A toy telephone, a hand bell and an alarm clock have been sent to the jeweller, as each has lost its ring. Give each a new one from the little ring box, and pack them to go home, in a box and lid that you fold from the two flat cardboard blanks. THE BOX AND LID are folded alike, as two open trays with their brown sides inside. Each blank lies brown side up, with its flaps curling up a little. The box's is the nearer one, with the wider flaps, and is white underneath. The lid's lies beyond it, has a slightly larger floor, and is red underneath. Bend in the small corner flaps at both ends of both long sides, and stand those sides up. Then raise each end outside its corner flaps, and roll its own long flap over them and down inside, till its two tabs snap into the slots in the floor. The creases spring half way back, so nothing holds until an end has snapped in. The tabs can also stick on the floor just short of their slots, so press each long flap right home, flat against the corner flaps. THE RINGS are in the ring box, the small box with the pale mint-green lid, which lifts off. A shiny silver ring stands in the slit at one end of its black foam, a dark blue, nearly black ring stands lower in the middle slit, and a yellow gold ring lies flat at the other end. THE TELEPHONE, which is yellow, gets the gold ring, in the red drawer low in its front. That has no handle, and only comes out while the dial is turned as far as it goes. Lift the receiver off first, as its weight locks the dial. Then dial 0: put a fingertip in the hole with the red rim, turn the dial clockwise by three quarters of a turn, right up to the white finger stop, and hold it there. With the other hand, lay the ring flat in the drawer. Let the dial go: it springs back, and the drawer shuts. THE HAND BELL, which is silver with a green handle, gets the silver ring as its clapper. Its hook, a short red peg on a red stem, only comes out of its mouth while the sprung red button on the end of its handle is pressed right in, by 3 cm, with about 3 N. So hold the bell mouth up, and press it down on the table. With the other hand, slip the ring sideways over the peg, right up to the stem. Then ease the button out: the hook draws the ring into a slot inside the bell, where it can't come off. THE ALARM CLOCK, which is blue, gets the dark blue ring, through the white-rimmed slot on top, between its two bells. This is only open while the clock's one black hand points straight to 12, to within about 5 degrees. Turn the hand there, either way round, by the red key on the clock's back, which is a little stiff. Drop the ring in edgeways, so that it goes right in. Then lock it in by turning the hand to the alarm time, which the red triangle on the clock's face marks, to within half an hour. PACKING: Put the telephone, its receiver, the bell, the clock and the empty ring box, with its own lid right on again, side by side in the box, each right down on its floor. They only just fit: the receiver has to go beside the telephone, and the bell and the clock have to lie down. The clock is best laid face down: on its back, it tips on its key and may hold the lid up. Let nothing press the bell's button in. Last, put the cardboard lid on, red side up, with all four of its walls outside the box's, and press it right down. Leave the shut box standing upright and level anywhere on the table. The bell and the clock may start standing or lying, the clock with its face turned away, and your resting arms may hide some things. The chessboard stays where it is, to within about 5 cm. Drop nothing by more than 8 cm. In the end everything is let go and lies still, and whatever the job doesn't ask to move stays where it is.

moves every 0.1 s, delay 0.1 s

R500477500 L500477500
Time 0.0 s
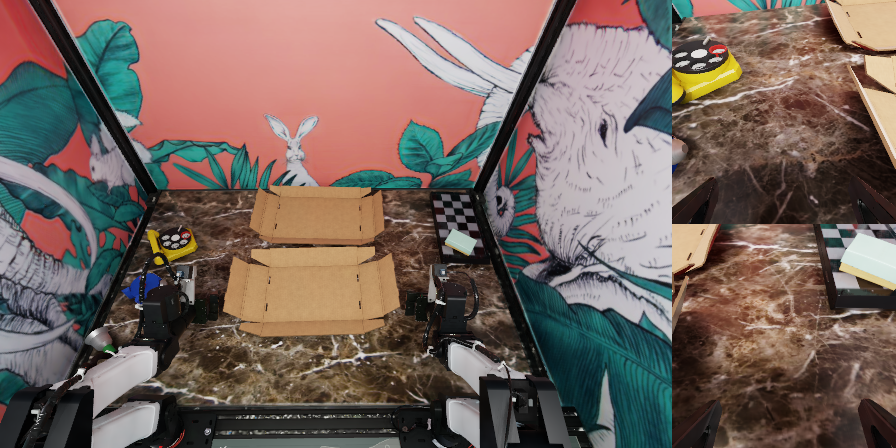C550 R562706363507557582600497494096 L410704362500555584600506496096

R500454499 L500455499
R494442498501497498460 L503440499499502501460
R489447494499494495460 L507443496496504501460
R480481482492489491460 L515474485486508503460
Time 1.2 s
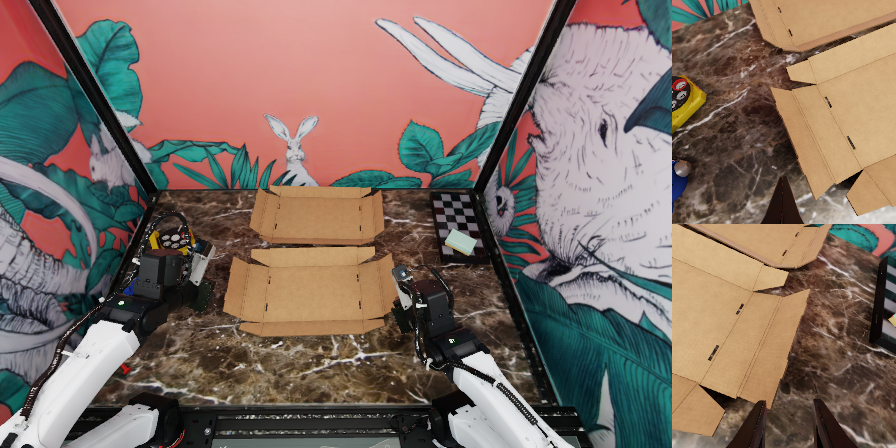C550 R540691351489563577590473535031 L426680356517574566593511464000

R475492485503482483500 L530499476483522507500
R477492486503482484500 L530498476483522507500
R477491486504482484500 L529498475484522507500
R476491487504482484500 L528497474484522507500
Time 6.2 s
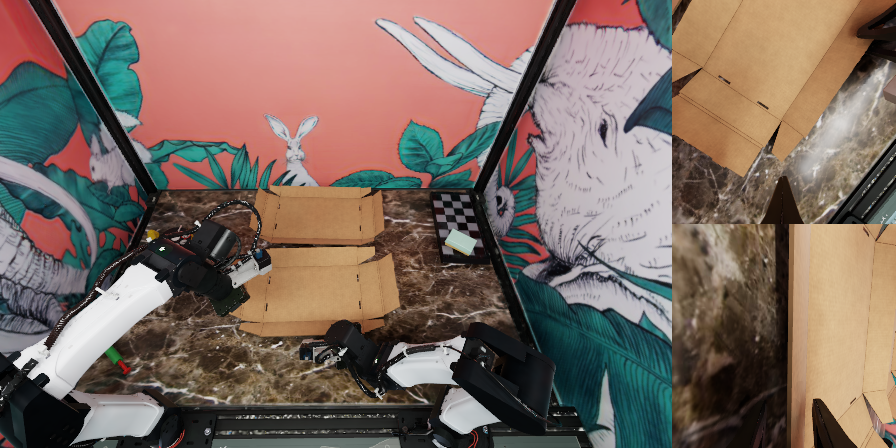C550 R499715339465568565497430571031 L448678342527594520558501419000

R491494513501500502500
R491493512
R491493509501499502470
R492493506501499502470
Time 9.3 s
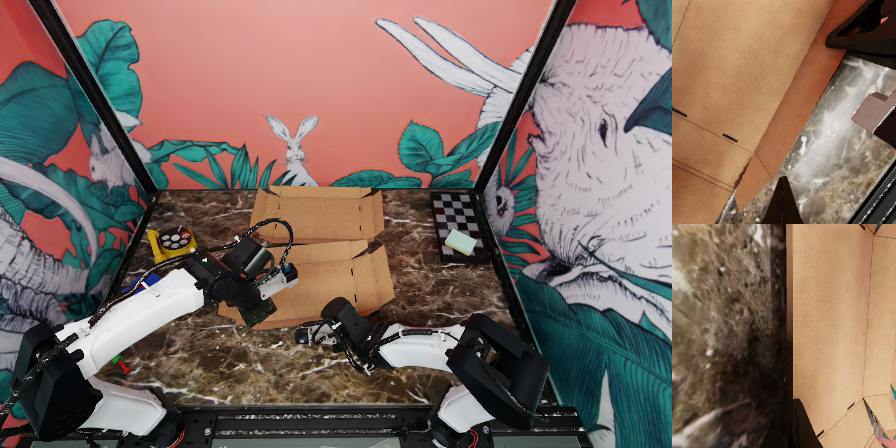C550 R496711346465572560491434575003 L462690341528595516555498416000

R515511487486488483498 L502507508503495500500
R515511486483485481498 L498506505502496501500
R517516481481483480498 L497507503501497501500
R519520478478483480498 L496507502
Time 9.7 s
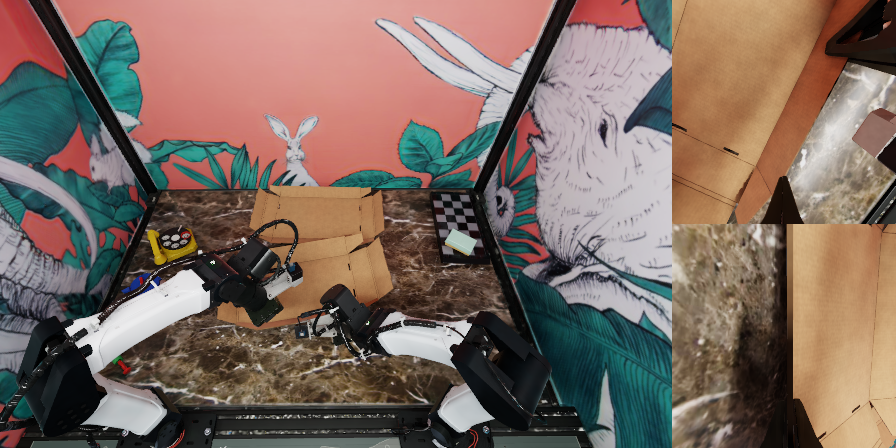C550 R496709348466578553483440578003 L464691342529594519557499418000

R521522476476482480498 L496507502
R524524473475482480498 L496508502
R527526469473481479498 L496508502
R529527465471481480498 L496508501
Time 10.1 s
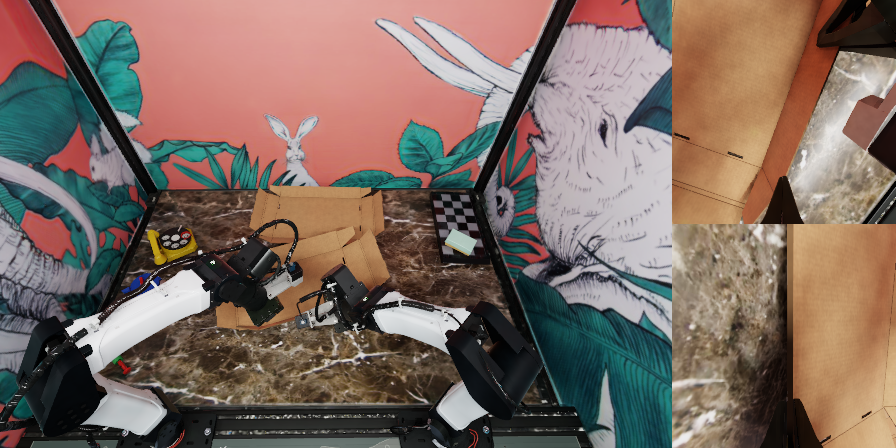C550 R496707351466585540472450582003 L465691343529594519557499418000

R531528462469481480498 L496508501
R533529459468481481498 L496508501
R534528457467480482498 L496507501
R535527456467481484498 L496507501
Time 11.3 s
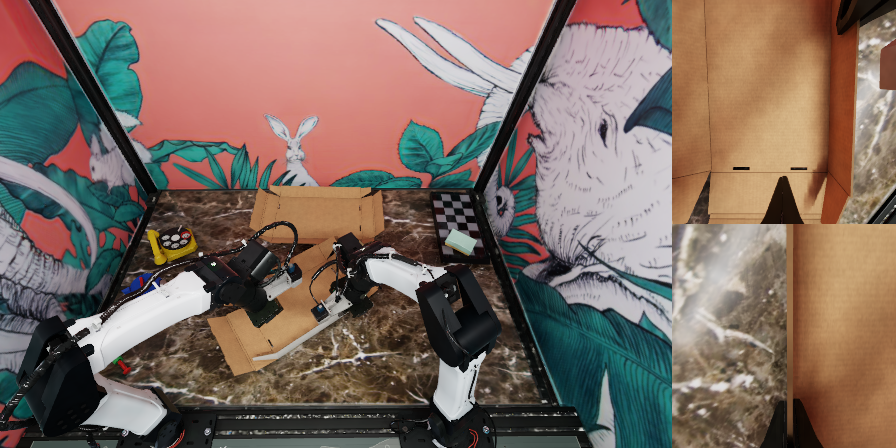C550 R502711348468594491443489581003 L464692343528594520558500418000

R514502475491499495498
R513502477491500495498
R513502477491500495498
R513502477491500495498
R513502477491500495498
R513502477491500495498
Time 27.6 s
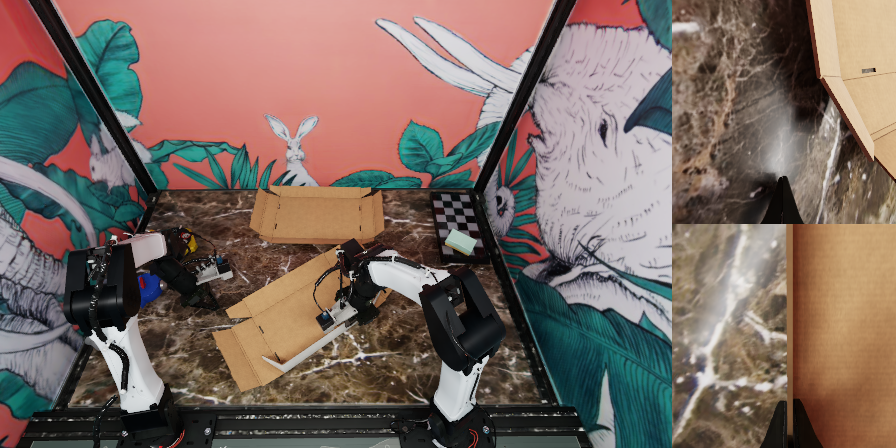C550 R507712341473595482443499582003 L420717355554581478536454419000

R498500502 L504494497498501496500
R498500502 L504495497498501497500
R498500502 L503495497498500497500
R498500502 L503496496498500497500
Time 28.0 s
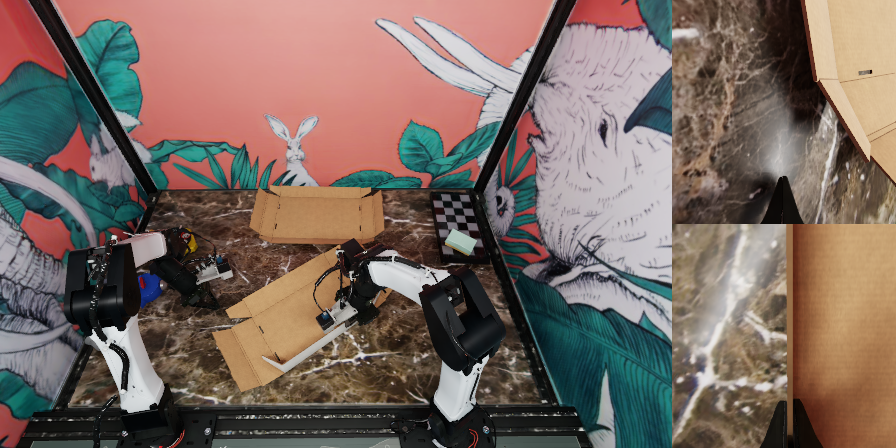C550 R507712341473595482443499582003 L420717356554581478535454419000

R498500502 L503496496498500497500
R498500502 L503496496498500497500
R498500502 L503496496498500497500
R498500502 L503496496498500497500
R499500502 L502496496498500498500
R499500502 L501497497
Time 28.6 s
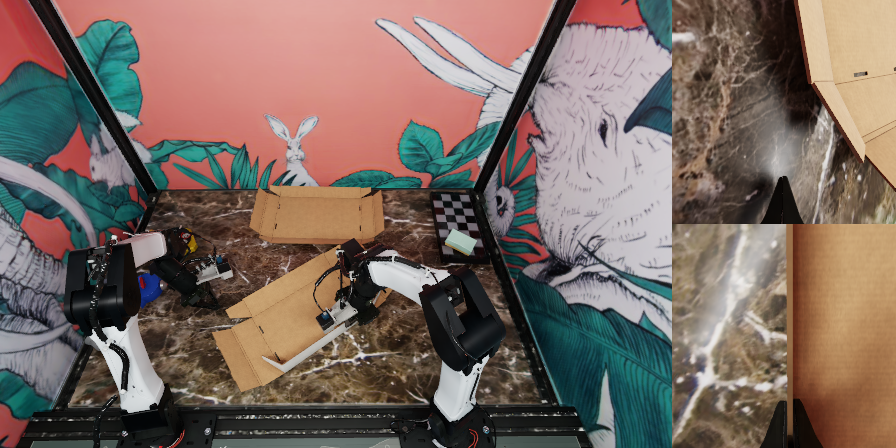C550 R507712341473595482443499582003 L420716355556580477534453419000

R498500502 L500498499
R498500502 L500499500
R498500502
R498500502
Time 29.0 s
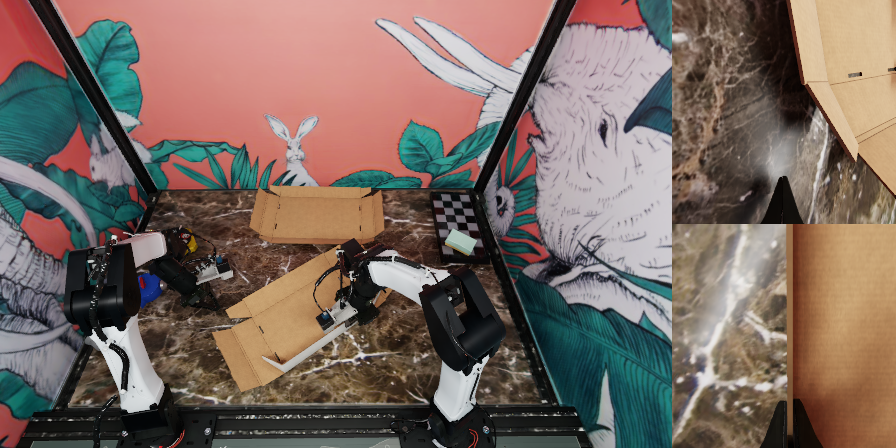C550 R507712341473595482443499582003 L421716354556579476534452419000

R498500502 L507499498
R498500502 L515498496
R499500502 L521497494
R499500502 L526496493500500500500
R498500502 L526493496
R498500502 L524490499504499501500
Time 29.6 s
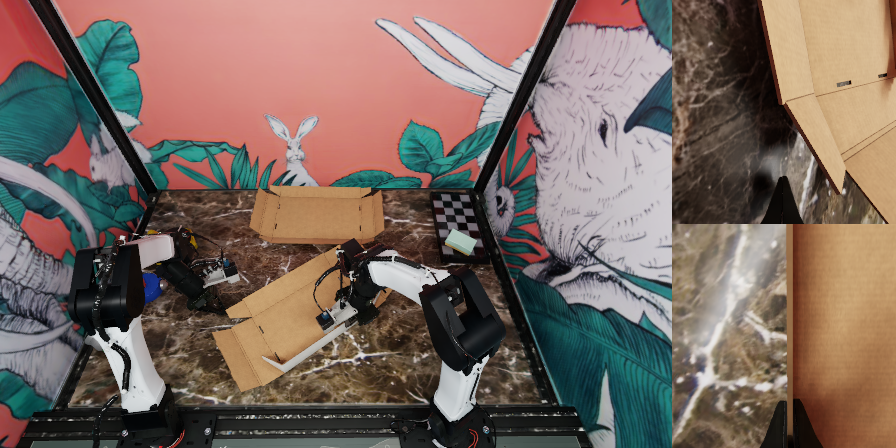C550 R507712341473595482443499582003 L426716352557578472532448421000

R498500502 L520485500504498501500
R499500502 L518480501504498501500
R498500502 L517478501503497500500
R498500502 L519477500502498500500
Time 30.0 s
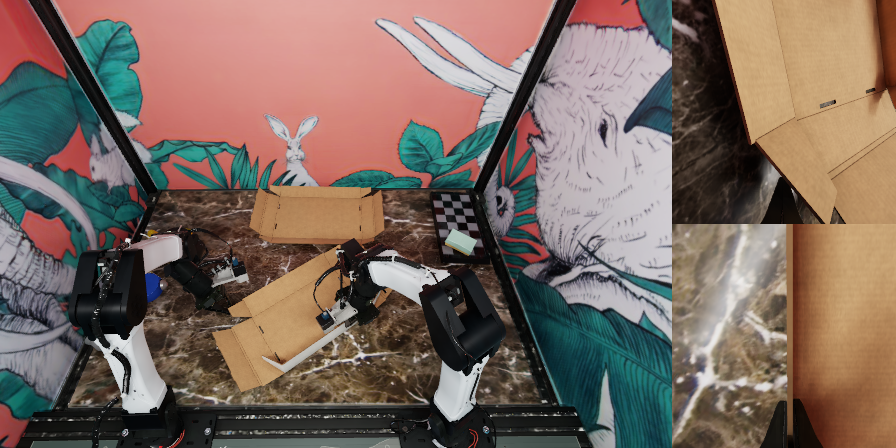C550 R507712341473595482443499582003 L432713351556579473532450419000

R498500502 L522479502
R499500502 L524480504
R499500502 L525483508
R499500502 L525486511502497499500
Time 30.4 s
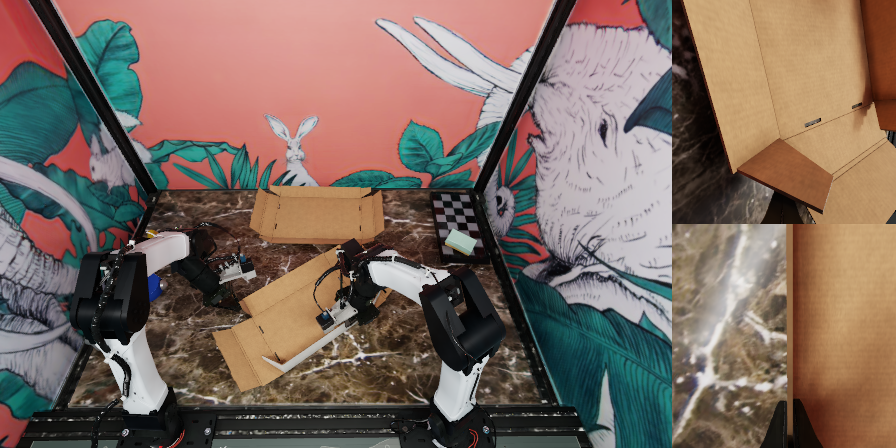C550 R507712341473595482443499582003 L438709351555579473531450419000

R498500502 L505475506502497499500
R498500502 L486464499502497499500
R498500502 L472457493504499500540
R499500502 L466453488506501500540
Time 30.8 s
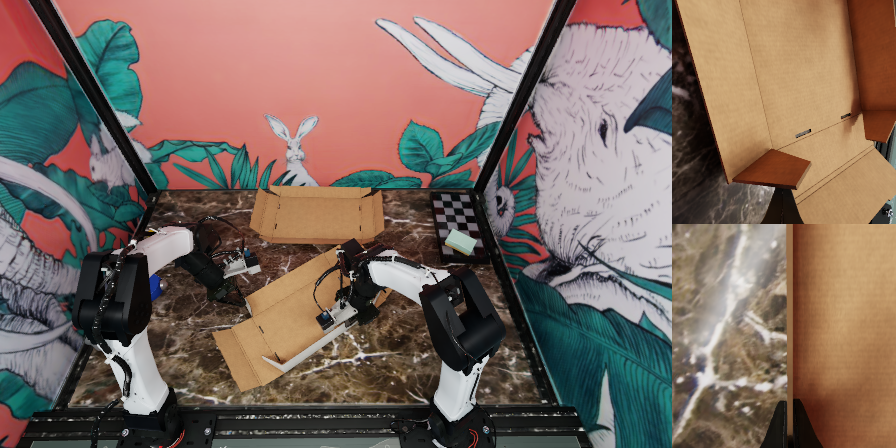C550 R507712341473595482443499582003 L439704352556578473533449420007

R499500502 L470465483512507502540
R499500502 L474479479516513503540
R498500502 L476490478520517505540
R498500502 L475496478521518506530
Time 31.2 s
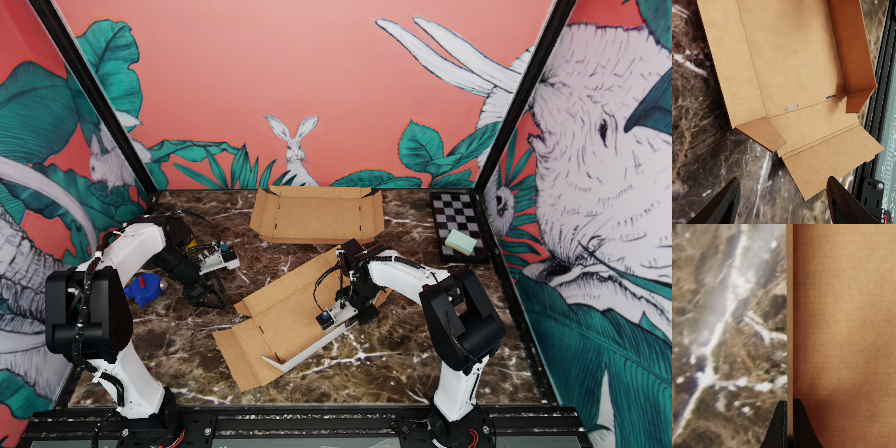C550 R507712341473595482443499582003 L430693349557580481529458414073

R499500502 L474499481523518506514
R499500503 L473499484525518506505
R499500503 L473500488527519506500
R499500502 L473500490528519506500
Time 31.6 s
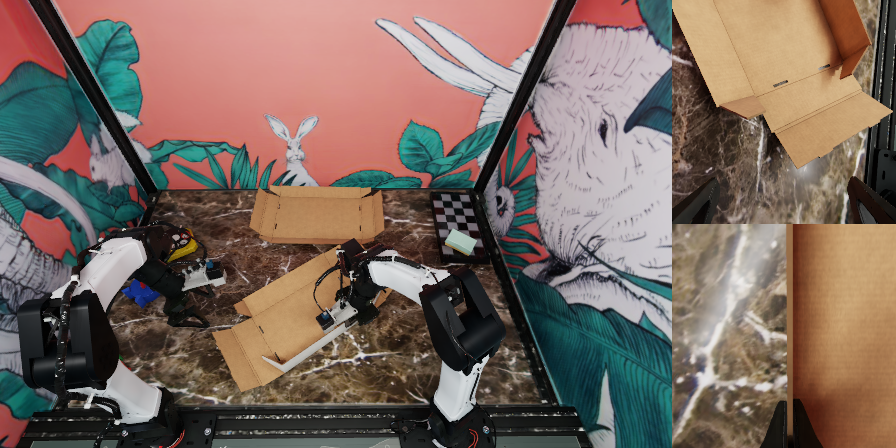C550 R507712341473595482443499582003 L424692341553584488517476404095

R498500502 L479514494523516506500
R498500502 L485528497518513506500
R499500502 L493540503512509505500
R499500503 L495540509510505505500
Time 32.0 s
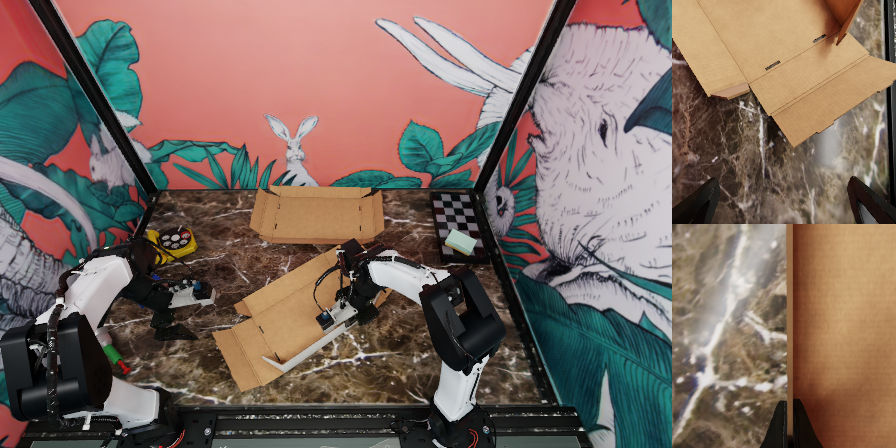C550 R507712341473595482443499582003 L419696337551586496504493400095

R499500503 L496536514509503505500
R499500502 L496528514507502505500
R498500502 L499522514506501505500
R498500502 L502518514506501504500
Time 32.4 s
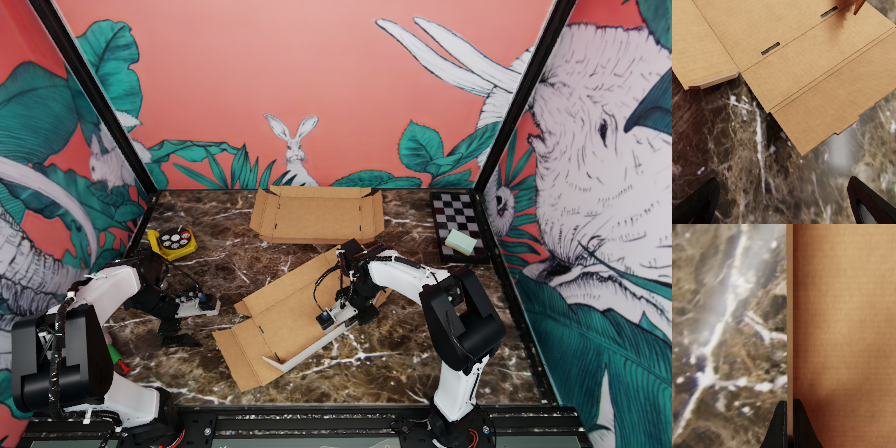C550 R507712341473595482443499582003 L419706338550586498502496400095

R499500502 L503517512505500504500
R499500503 L502516510503499504500
R499500502 L502514509502498503500
R499500502 L502512508502498503500
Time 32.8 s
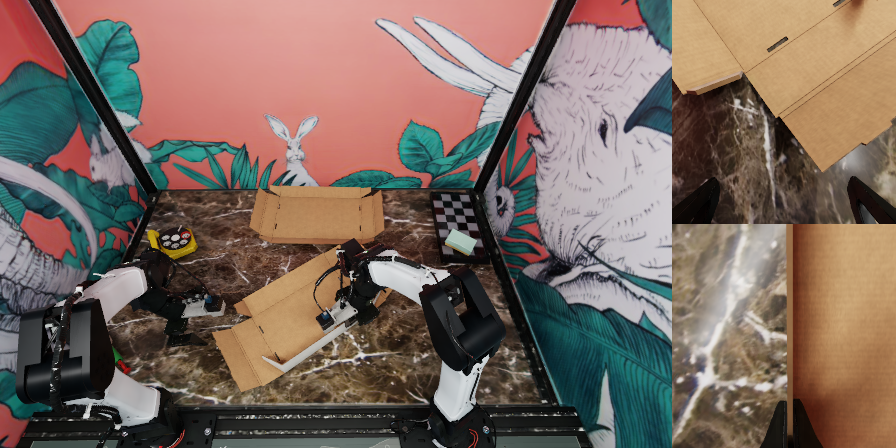C550 R507712341473595482443499582003 L421710340550587499500499400095

R499500502 L502512507502498503500
R499500502 L503512506502499503500
R499500502 L502511506502499503500
R499500502 L500508505501498503500
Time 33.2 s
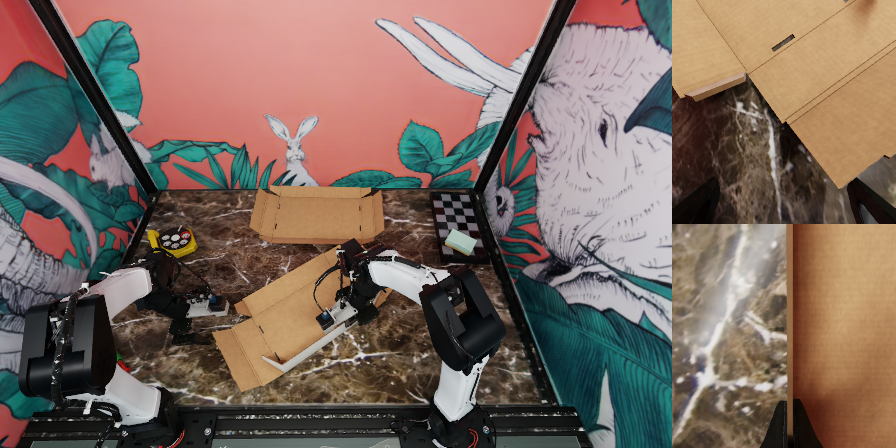C550 R507712341473595482443499582003 L422712341549587499499499400095

R499500502 L499506504502498503500
R499500502 L499504503501498503500
R499500502 L499504502501499503500
R499500502 L499504502501499503500
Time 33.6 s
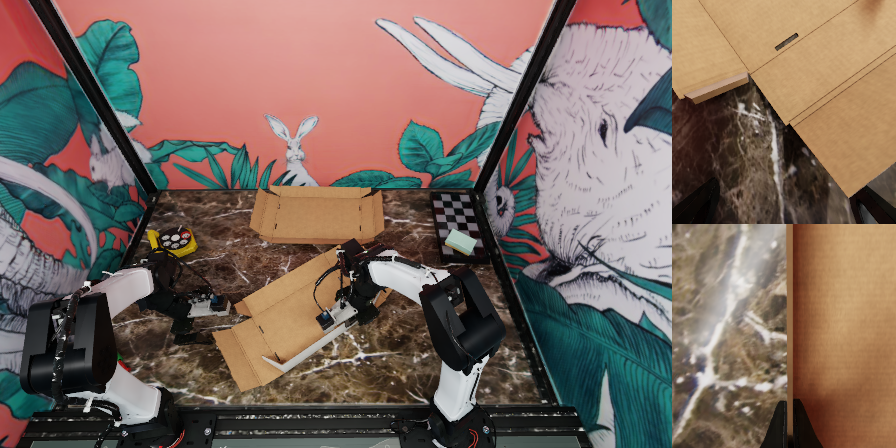C550 R507712341473595482443499582003 L422713342549587500500500400095

R499500503 L498504502501499503500
R499500503 L498504502501499503500
R499500502 L498504502501499503500
R499500502 L498504502501499503500
R499500502 L498504502501499503500
R499500502 L499504502
R499500502 L499503501
R500500502
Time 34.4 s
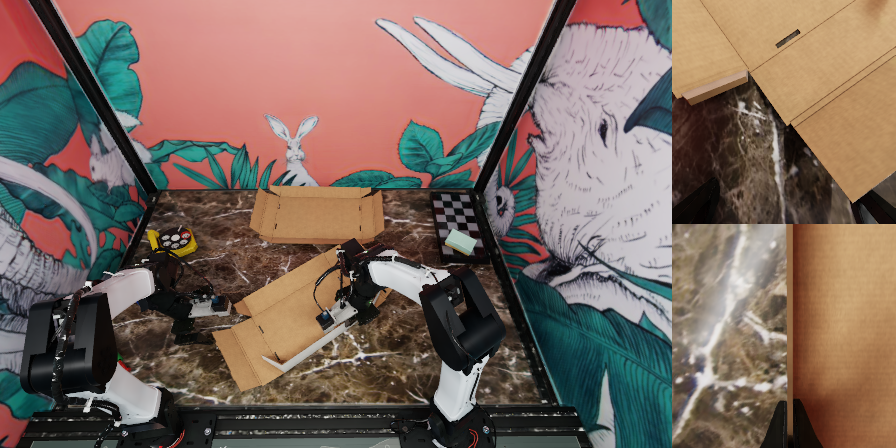C550 R507712341473595482443499582003 L422714342548588500500500400095

R500500502
R500500502
hold
hold
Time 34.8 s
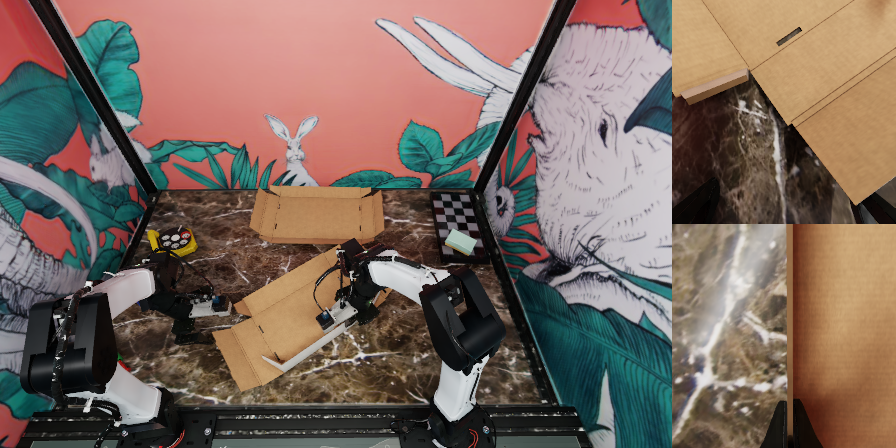C550 R507712341473595482443499582003 L422714342547588500501500400095

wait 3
R500500500 L508499506
R500500499 L516499512499499499500
L522498516497501499500
L523497521495501499500
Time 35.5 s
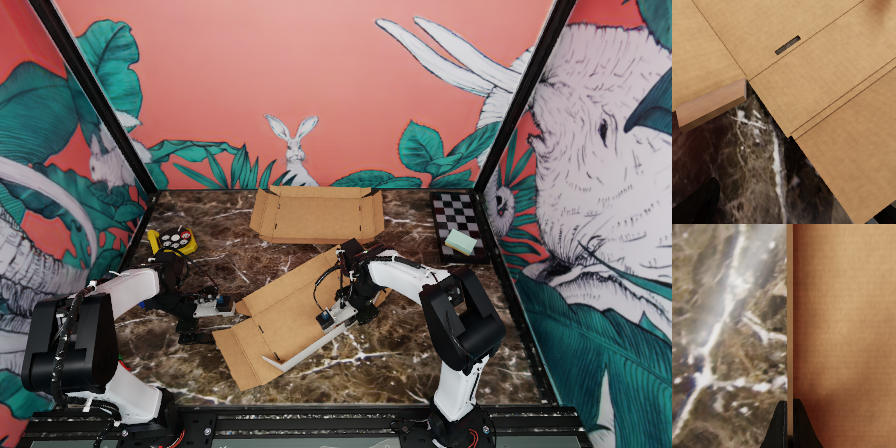C550 R507712341472594482443499582003 L425714343547588499499499400095

L523495521495505501500
L523493516494509502500
L520493506498514505500
L517494498502517507500
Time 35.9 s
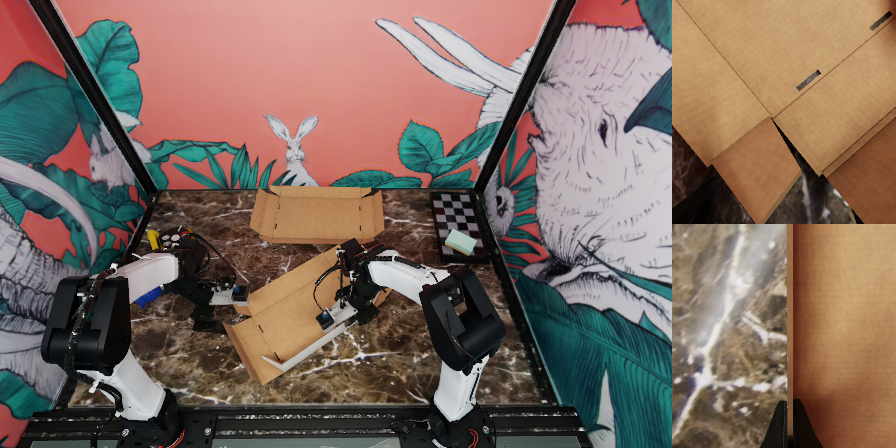C550 R507712341472594482443499582003 L433714349545589492491495401095

L516493490508519507500
L518491487512520506500
L522487480516521503500
L526488474517521500500
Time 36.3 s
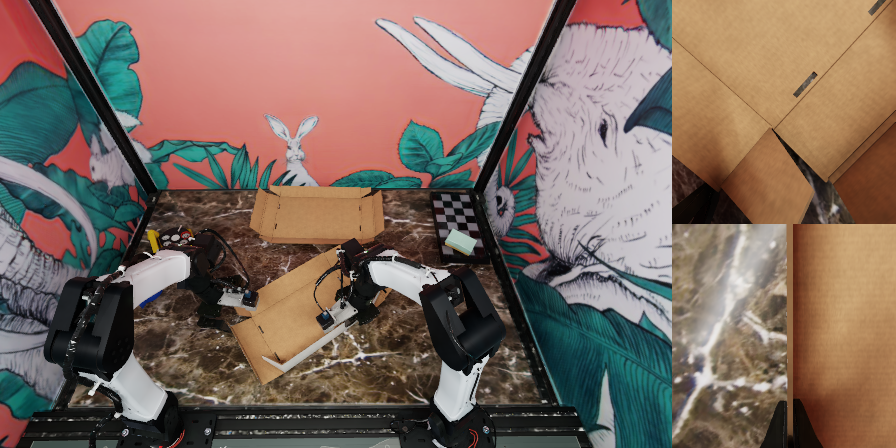C550 R507712341472594482442499582003 L435713349533594493479500402095

L525490476505515498491
L520493482493509498491
L514495492482501497488
L513493495477496496493
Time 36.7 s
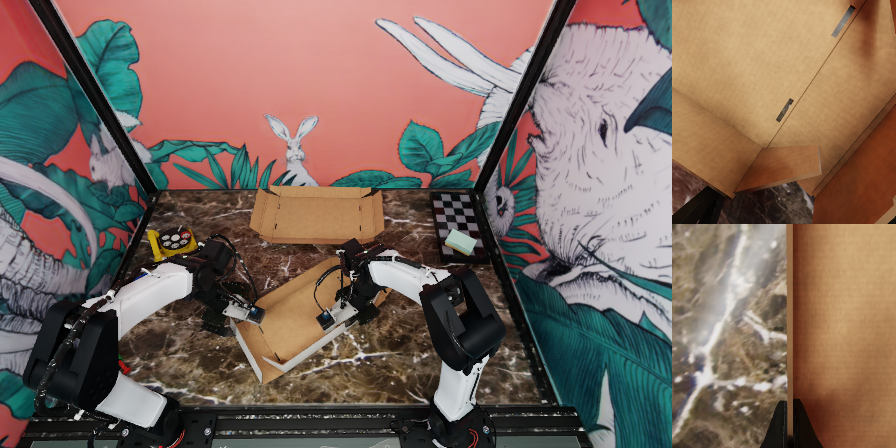C550 R507712341472594482442499582003 L440709344528596499464510407085

L514491496475492494491
L514489498475489491494
L513490497480490491500
L512491497485493491500
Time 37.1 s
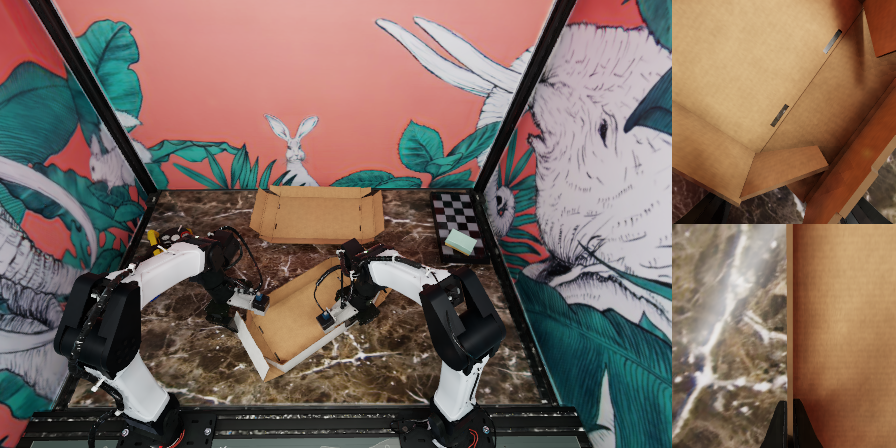C550 R507712341472594482442499582003 L441708344528594480470488405075

L508493494497501494511
L505495493505508497511
L502497491512511498514
L499499492517514499508
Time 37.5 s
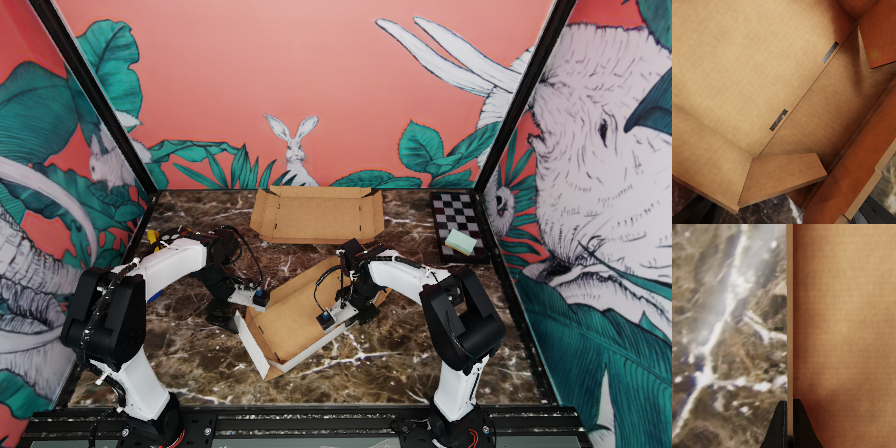C550 R507712341472594482442499582003 L442708343530593477471486405087

L499501496521511497505
L500504500522508495500
L501503502517505496500
L503503504518504495500
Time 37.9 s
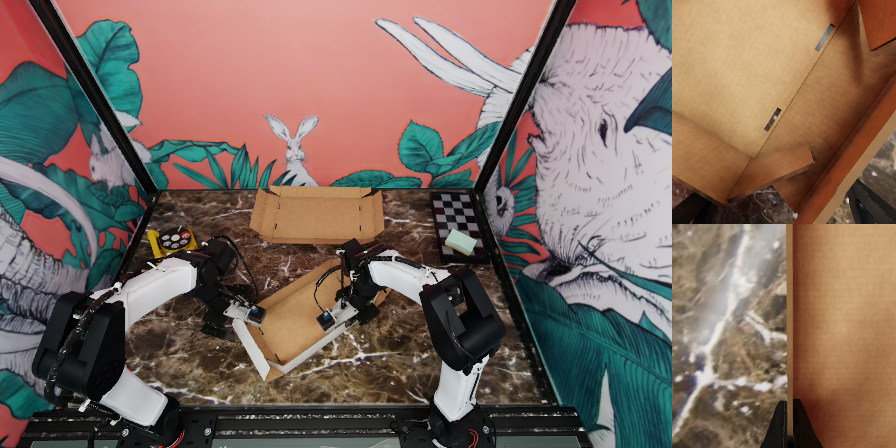C550 R507712341472594482441498581003 L441709341531595493464505407093

L504504505520503494500
L504503504518502494500
L504500505512502496500
L504498507506502498500
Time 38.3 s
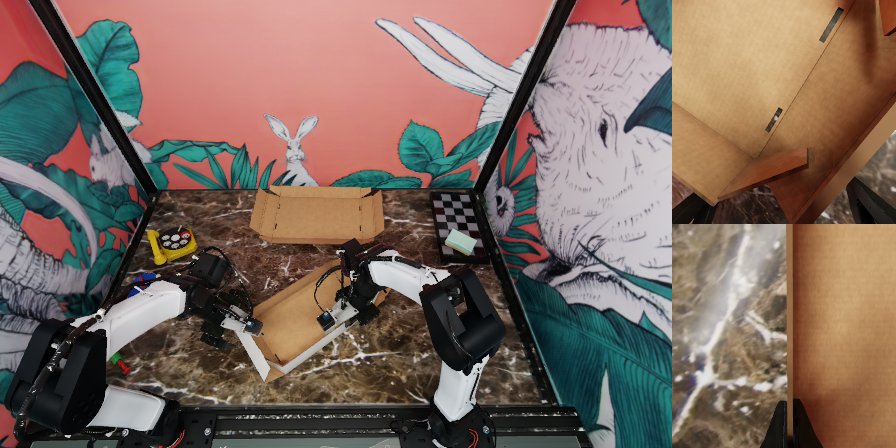C550 R507712341472594482441498581003 L441711340534594508464521409094

L504497506504502498500
L504497504503502498500
L504498504503502498500
L503498503502502498500
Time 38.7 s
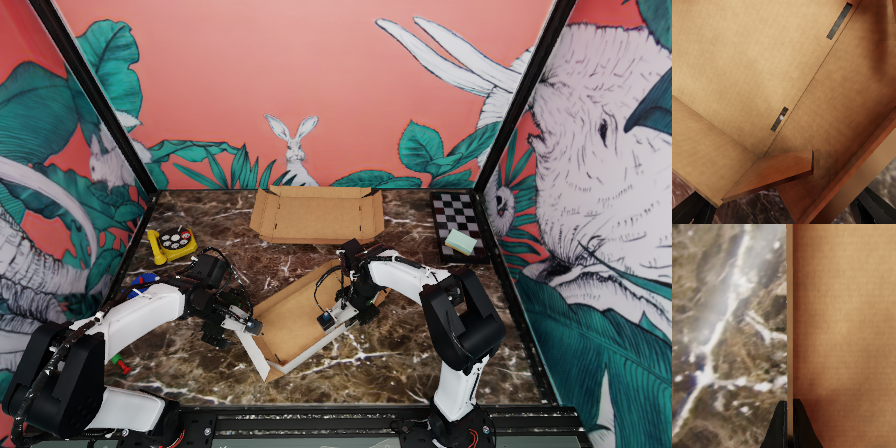C550 R507712341472594482441498581003 L441711341535593511464524410094

L503498502502502499500
L503498502
L503498502502502499500
L503498502501502499500
L503498501501502498500
L503498501501502498500
L503498501
L503497502501502498500
L503498501
L506494501495497498485
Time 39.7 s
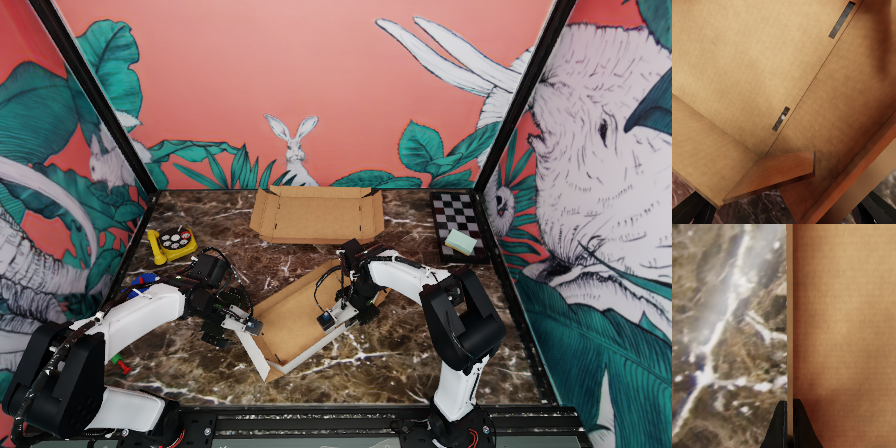C550 R507712341472594482441498581003 L441711341535593511464524410094

L510491500488492497485
L511490500481489497484
L511490497476487495492
L511490498475486493489
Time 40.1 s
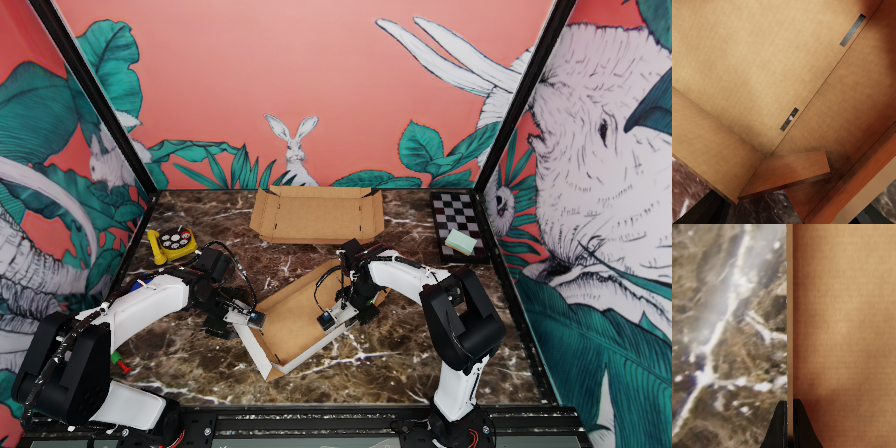C550 R507712341472594482441498581003 L442710343534594505470516406074

L511490499475485491493
L512490499475484489493
L512489499476484488500
L513488500476483487495
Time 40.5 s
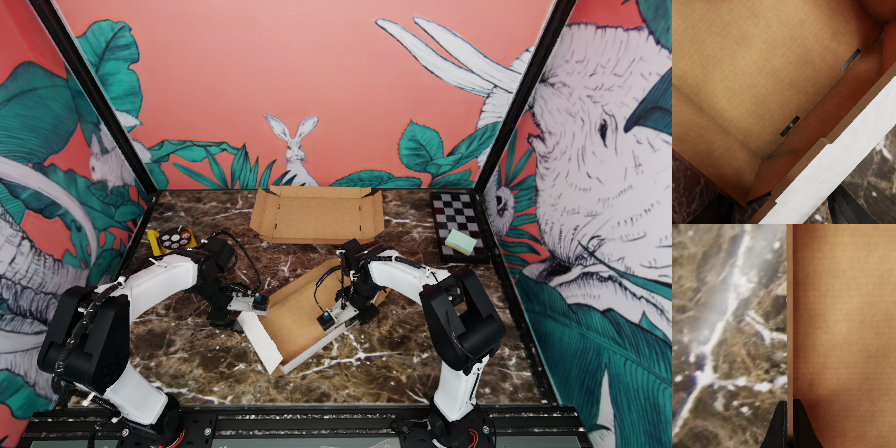C550 R507712341472594482441498581003 L443709343537592488483494402064

L512488500477482486500
L513488499477482485500
L512488499477481484500
L513487499477481484500
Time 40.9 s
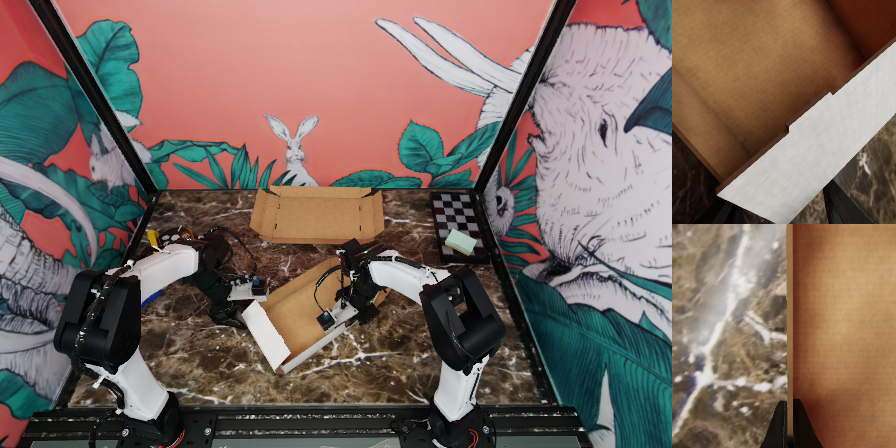C550 R507712341472594482441498581003 L444708344548585478498476403060

L513487500477481483500
L512487500483486486500
L511487499489490489500
L509488499493494492500
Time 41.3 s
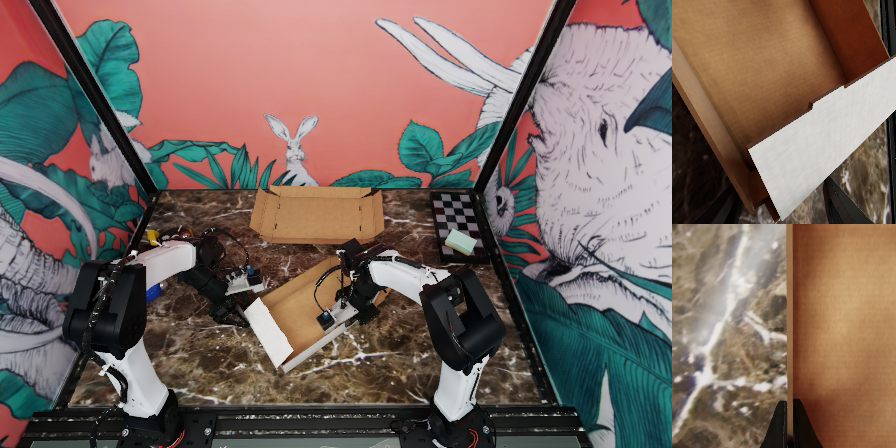C550 R507712341472594482442498581003 L445708345559576473510460409060

L508489500495496493500
L508489500496497493500
L508489500496497493500
L508489500496497493500
L508489499496497493500
L508489499496497493500
L508489500496497493500
L508489500496497493500
L508489499496497493500
L508489499496497493500
L508488500496497493500
L509487501496497493500
L508488501496497493500
L507490501496498493500
L507490501496498493500
L507490501496498493500
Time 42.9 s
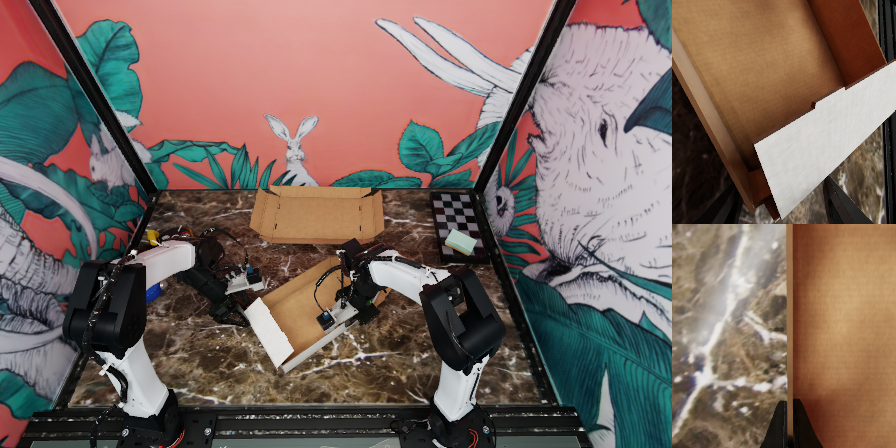C550 R507712341472594482442498581003 L445707345560575473512458410060

L507490501496498493500
L507490501496498493500
L507490501497498493500
L507490501497498494500
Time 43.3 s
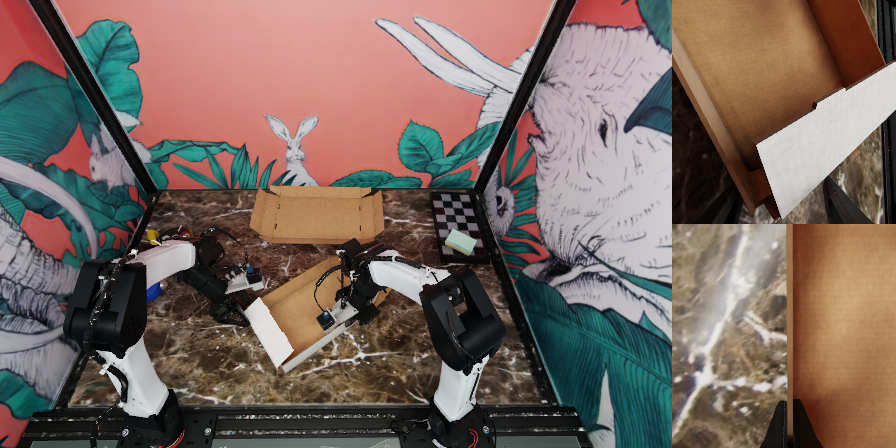C550 R507712341472594482442498581003 L445707345560575473512458410060

L507490501497498494500
L507490501497498494500
L507490501497498494500
L507490501497498494500
L507491501497498494500
L506494500498498495500
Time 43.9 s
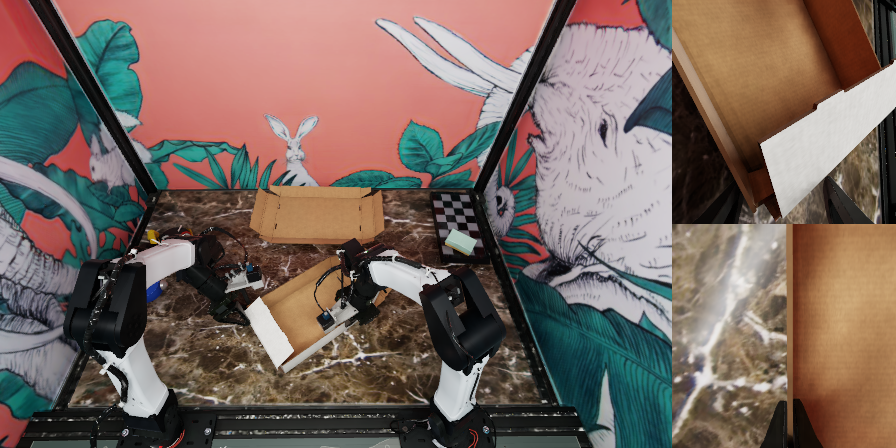C550 R507712341472594482442498581003 L445706345562574472512457411060

L505497499498499496500
L503498499499499497500
L503499499
L503499499
